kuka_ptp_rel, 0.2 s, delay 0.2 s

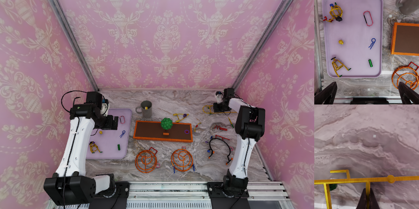R joints -10 130 94 -29 -7 -14, 520 -382 26, 44 3 -90, 7 -100 0, 5. L joints 5 73 79 -77 2 5, 257 319 239, 32 0 -95, -1 -100 -1, 94. Camera -120 58 882, 63 0 -78, 0 -100 0

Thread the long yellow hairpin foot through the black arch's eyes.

R: PTP_REL {A1 0.02, A2 0.17, A3 -0.23, A4 0.22, A5 0.01, A6 0.01}
R: GRIP(0.0)
